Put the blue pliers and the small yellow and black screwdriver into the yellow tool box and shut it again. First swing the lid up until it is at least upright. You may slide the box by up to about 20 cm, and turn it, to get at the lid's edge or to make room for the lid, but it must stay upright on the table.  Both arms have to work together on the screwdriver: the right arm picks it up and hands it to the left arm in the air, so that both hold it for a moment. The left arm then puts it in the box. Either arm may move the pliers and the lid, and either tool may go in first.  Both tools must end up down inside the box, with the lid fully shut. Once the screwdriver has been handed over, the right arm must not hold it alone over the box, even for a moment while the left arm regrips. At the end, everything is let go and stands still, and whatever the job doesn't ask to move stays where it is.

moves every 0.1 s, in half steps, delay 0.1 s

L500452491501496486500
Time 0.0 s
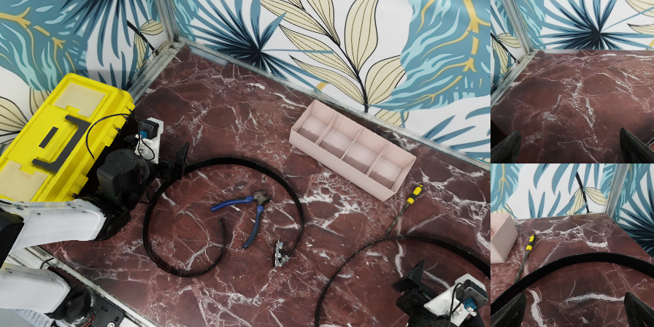C566 R598664263565533569574495433093 L455667344530533589594506466093

L498406480501490469500
L485366474502486455500
L469354474500480447500
L442380478492476449500
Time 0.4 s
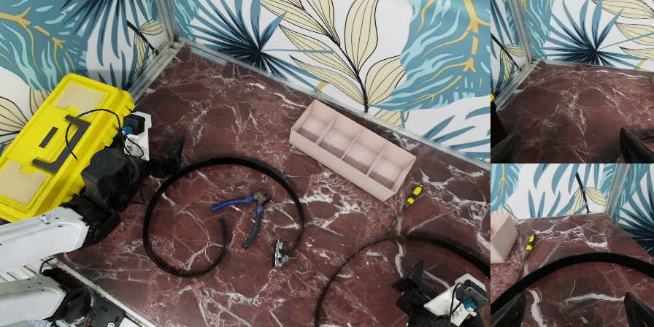C566 R598664263565533569574495433093 L454648340533524592595490469093

L423402477484476451500
L400422473478474453500
L395430467478476453500
L407450465478480457500
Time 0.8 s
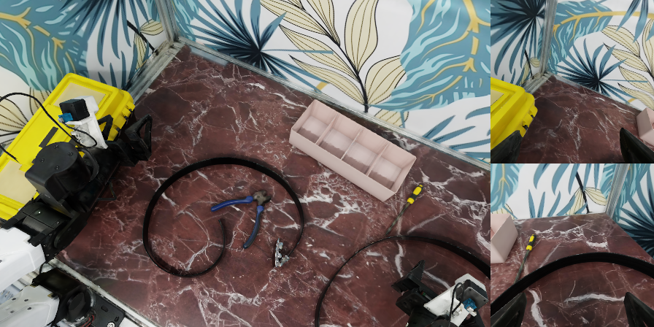C566 R598664263565533569574495433093 L438631337522519596593466485093

L422466463479484462500
L434478464479488466500
L458486471484494475500
L458480466488492475500
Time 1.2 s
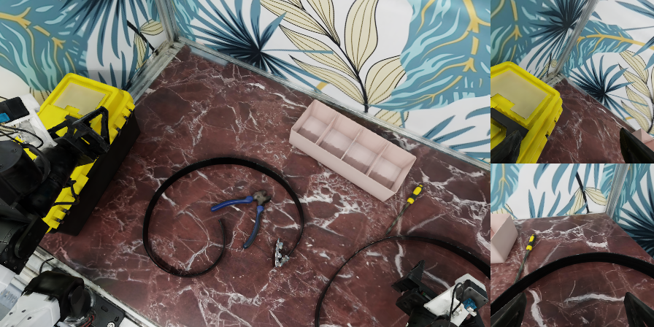C566 R598664263565533569574495433093 L423626333514523596587450500093

L453476462490490474500
L439468456491484471500
L437464448491482468500
L443472443490484466500
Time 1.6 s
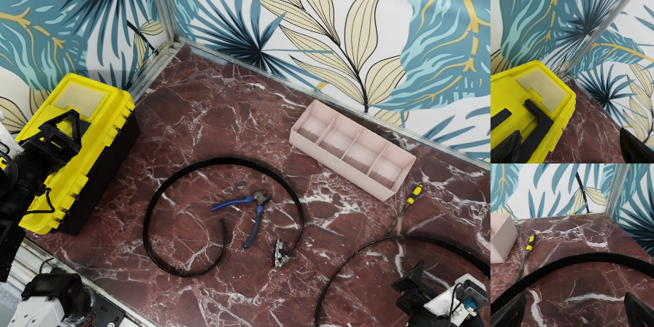C566 R598664263565533569574495433093 L412623327506526596579440511093

L456482447490488469500
L463488443489486467500
L468492438489486465500
L478488448493488472500
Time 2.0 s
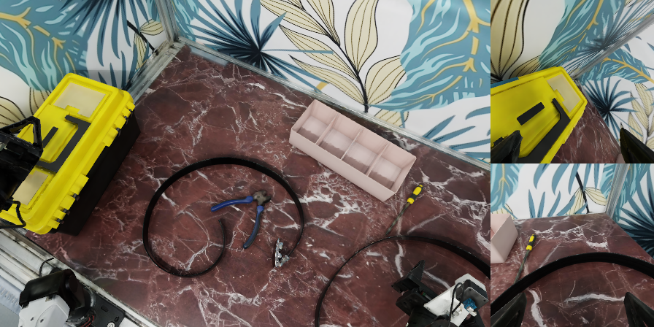C566 R598664263565533569574495433093 L400621317494531595565429528093

L481490446494486469500
L487494443494486464500
L477492435496478461500
L483492436500476459500
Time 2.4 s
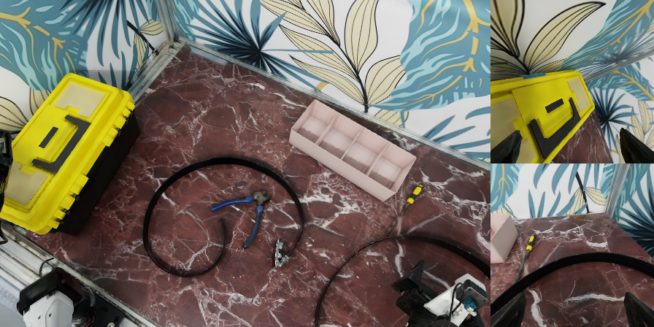C566 R598664263565533569574495433093 L392622309485536592549422539093

L498496444503480457500
L504498450505482456500
L505496456511480457500
L504496461514480460500
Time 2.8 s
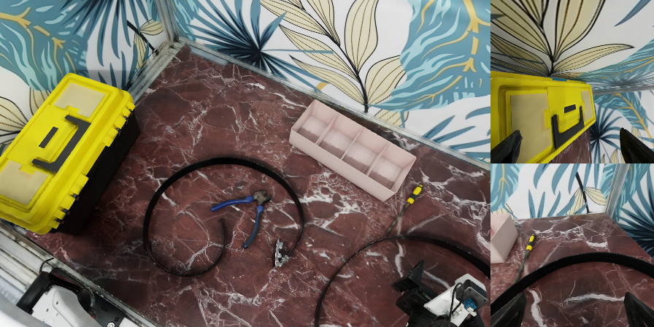C566 R598664263565533569574495433093 L386622299474540588523414546093

L500502468515482462500
L496502472516484468500
L503498485514492476500
L509498491515498485500
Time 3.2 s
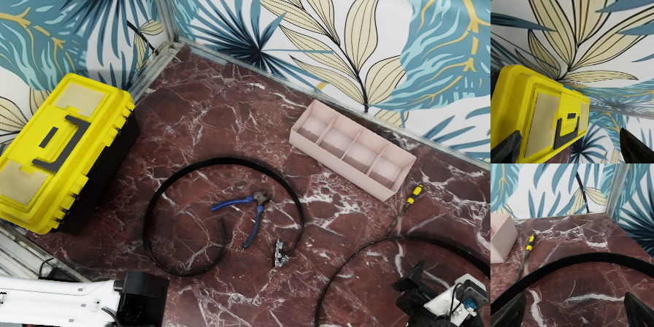C566 R598664263565533569574495433093 L381625293466541585497410543093

L511498496513502490500
L508498493511500491500
L507500496509500492500
L507500496509500495500
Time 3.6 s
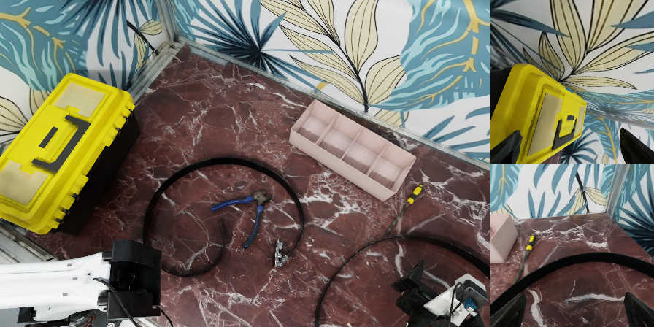C566 R598664263565533569574495433093 L381627291465540585490409539093

L505500497509500495500
L503502496509500495500
L503504498508500493500
L506500503507502496500
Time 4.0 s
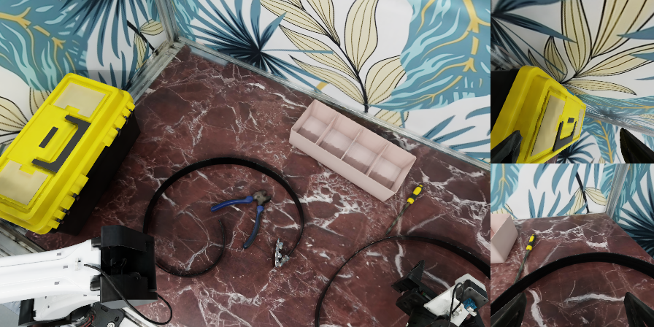C566 R598664263565533569574495433093 L379628289464540584486409538093

L510498506508504498500
L510496506507504501500
L510494506507504501500
L508494507506504499500
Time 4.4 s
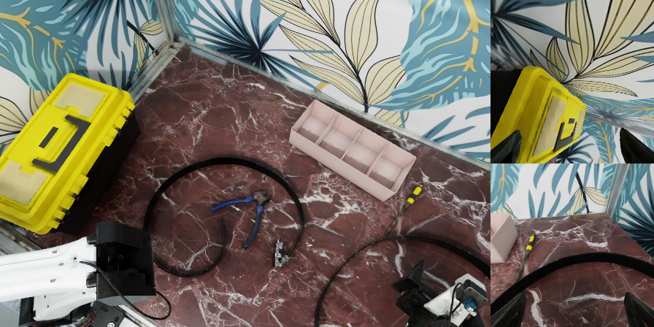C566 R598664263565533569574495433093 L380628289464540584486409538093

L508494507506504499500
L508494507506504499500
L508494507506502499500
L508494507506504499500
L507494505506502499500
L507494505507502501500
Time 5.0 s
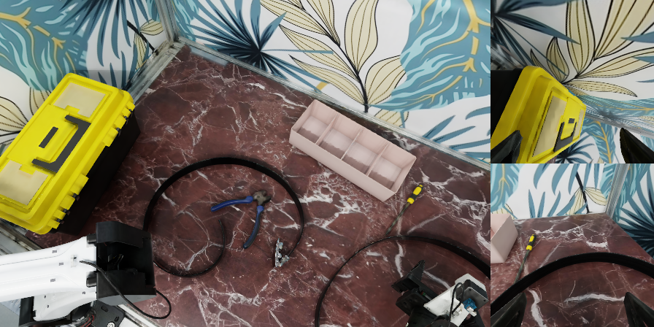C566 R598664263565533569574495433093 L380628289464540584485409538093

L508494507507504501500
L508494507507504501500
L508492507507504501500
L508492507507504501500
L501520511504516500500
L493550513502530499500
L491550512500530500500
L485554513497534504500
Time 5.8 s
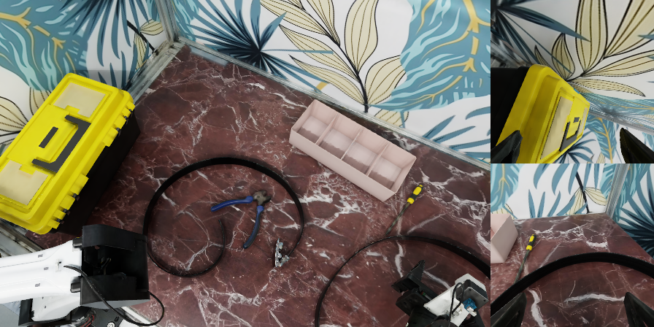C566 R598664263565533569574495433093 L378636290474543587482410539093

L484554516496538514500
L489544513498532513500
L490540515497526511500
L495534519498522513500
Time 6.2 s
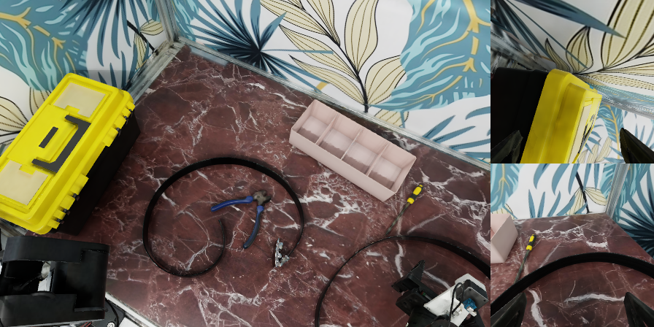C566 R598664263565533569574495433093 L376644291488544589487410543093

L502526529498518513500
L503522530499510507500
L504514532500504504500
L501506531
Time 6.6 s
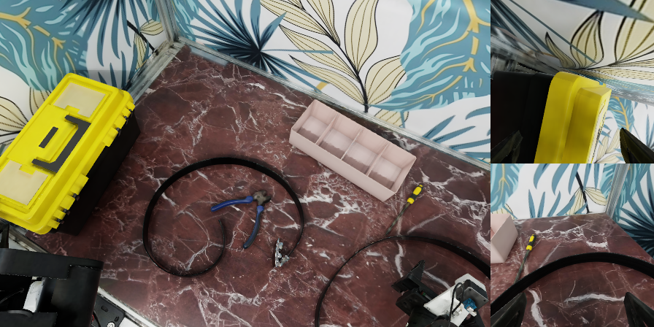C566 R598664263565533569574495433093 L378649296495545589495411545093

L497500523501496502460
L491498512502494499460
L491492505504494500460
L498490505505498497460
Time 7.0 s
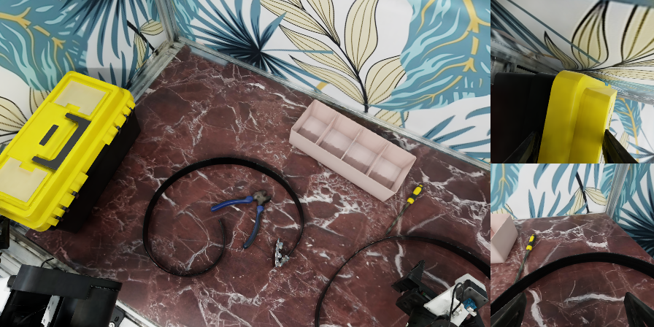C566 R598664263565533569574495433093 L377650298492547588498412547058

L500488504507498496460
L501488506507500496460
L500488504507498496460
L507488512507498496490
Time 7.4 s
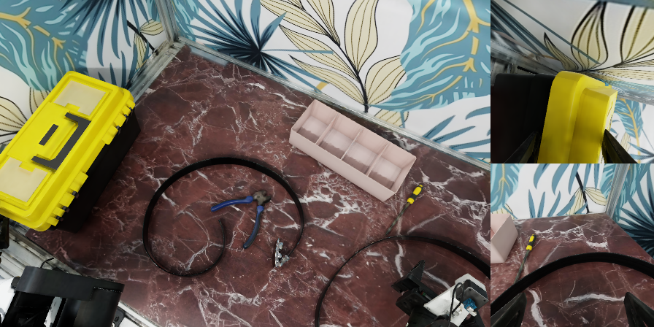C566 R598664263565533569574495433093 L377650298492547588498412547058

L513488515507498496490
L522492527508498493490
L530492534508498493490
L528492530509498491490
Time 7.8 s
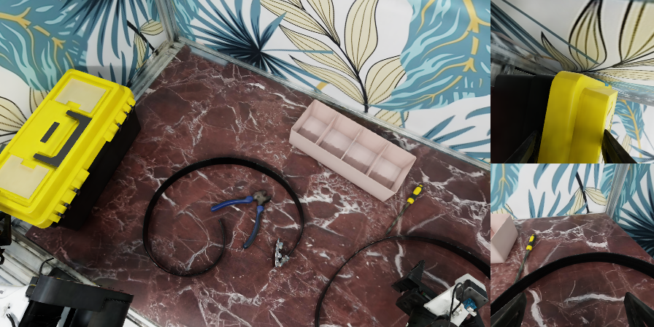C566 R598664263565533569574495433093 L379650301490547588500412547057

L526492527508498489490
L521490525508498489490
L521490525508498489490
L522490522508498489490
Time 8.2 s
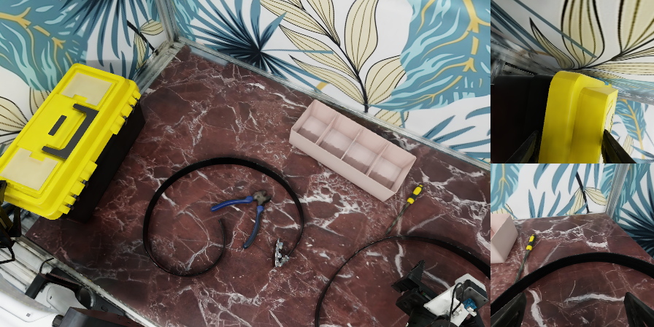C566 R598664263565533569574495433093 L382650304489547588500412547057

L519490517508498489490
L519490517508498489490
L519490517508500489490
L521490518508500489490
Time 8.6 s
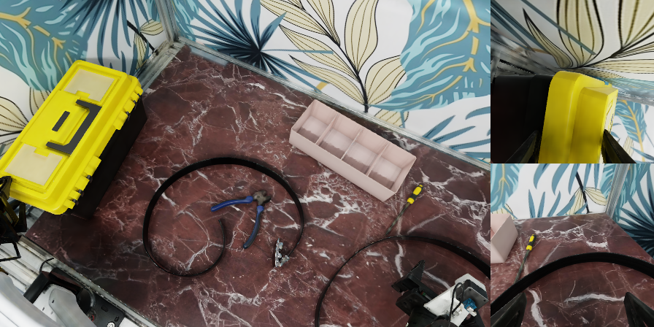C566 R598664263565533569574495433093 L384650306488547588499412547057

L520490516508500489490
L517490514508500489490
L514490508508502489490
L511490508509502491537
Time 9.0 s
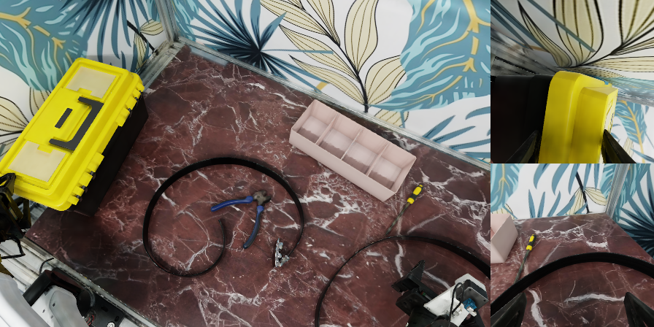C566 R598664263565533569574495433093 L385650308488547588499412547059

L511490508509502491537
L510490506507502492532
L507490505505504497500
L507490505506504499500
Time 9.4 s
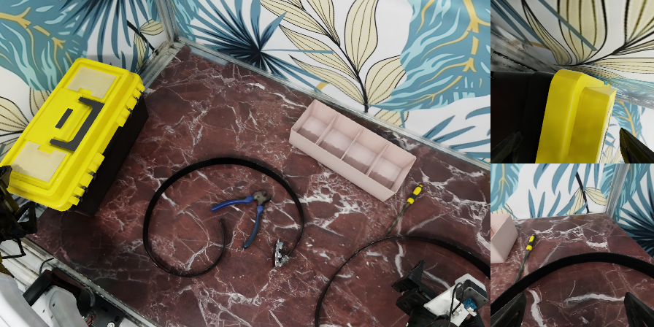C566 R598664263565533569574495433093 L385650308489546588494411546092

L507490505504504500500
L506490503504504500500
L505490504505504502500
L505490504505504502500
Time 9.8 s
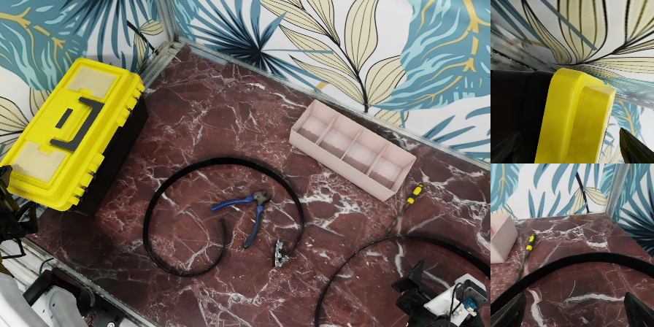C566 R598664263565533569574495433093 L386650308490546588494411546092

L505490504505504502500
L505490504505504502500
L505490504
L505492504
L504494503
L501494502
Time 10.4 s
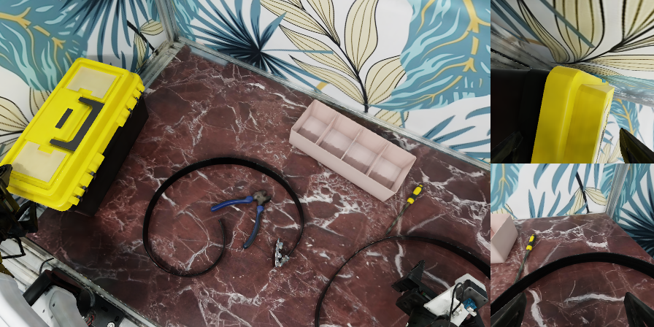C566 R598664263565533569574495433093 L386649308490545589495411545092

L501496502
L501496502
L501496502
hold
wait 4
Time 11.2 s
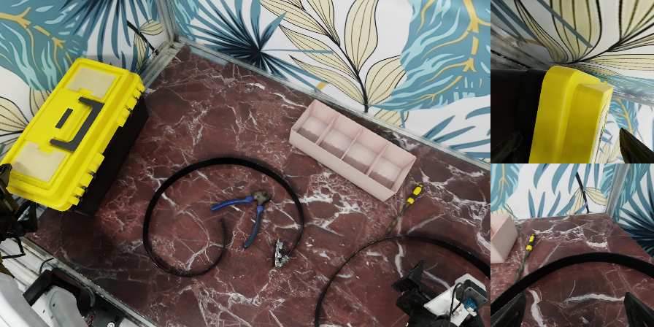C566 R598664263565533569574495433093 L386649308490544589495410544092

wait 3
L478498519
L455496539
L445494545
L456480536
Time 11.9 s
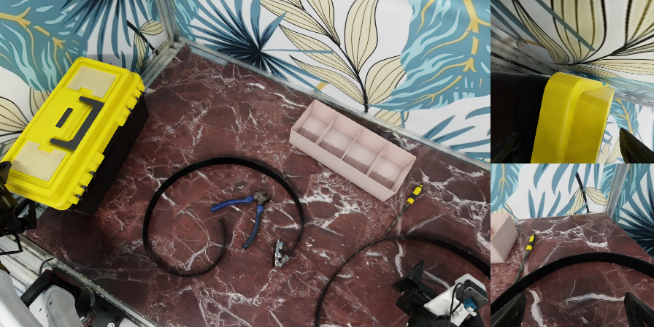C566 R598664263565533569574495433093 L383653312494548588490412547092

L471458526507498512500
L484444516506500519500
L487432514506504524500
L493418513505512534500
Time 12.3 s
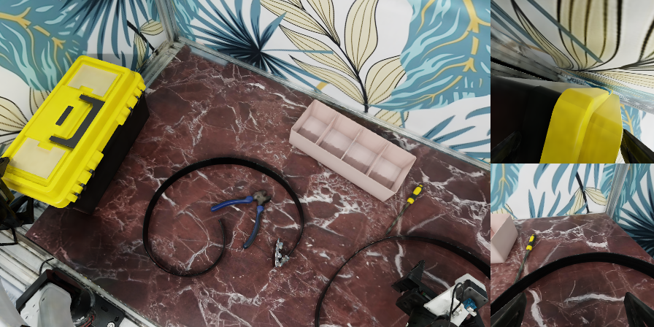C566 R598664263565533569574495433093 L381652314493549587491413548093

L501412513503518542500
L511414512500524548500
L518416508498528554500
L519422505500528553500
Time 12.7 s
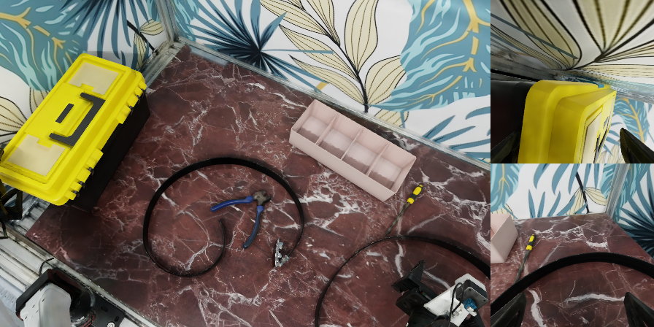C566 R598664263565533569574495433093 L383645315494551586508415552093

L514418504503524551500
L512420505505522550500
L512420505507522549500
L515418506506524552500
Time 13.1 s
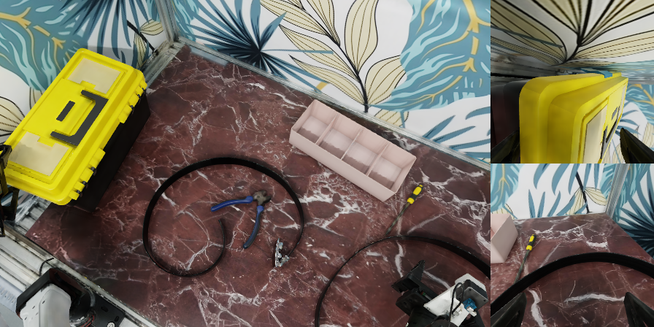C566 R598664263565533569574495433093 L386641314495555584527420554093

L516416505507526553500
L503436510510516538500
L487456514514506522500
L477476524516496505500
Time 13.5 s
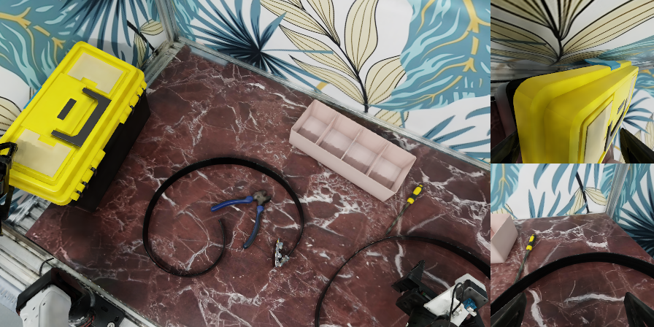C566 R598664263565533569574495433093 L389638313495556583541425553093

L473488533519490496500
L480486541518492499500
L490482544514496504500
L500470532508504514500
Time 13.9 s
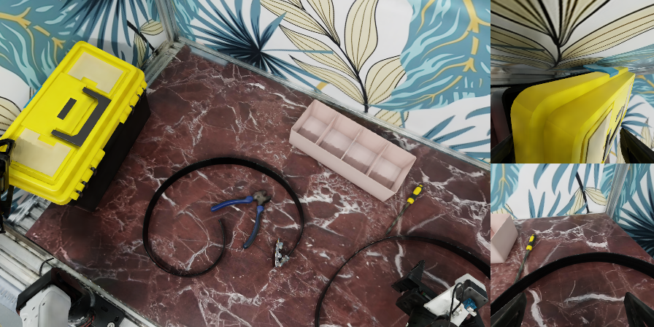C566 R598664263565533569574495433093 L387639317494553585537423551093

L506456522506510524500
L507444512506512531500
L511436508505516538500
L515426503506520543500
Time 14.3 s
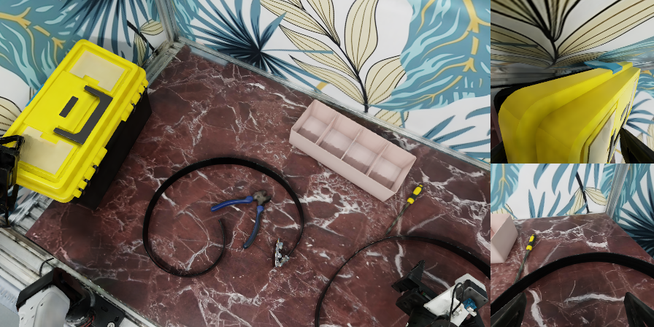C566 R598664263565533569574495433093 L390639318496557582546428552093

L517416502509524550500
L521414500510528554500
L523416501509528557500
L524422498510528554500
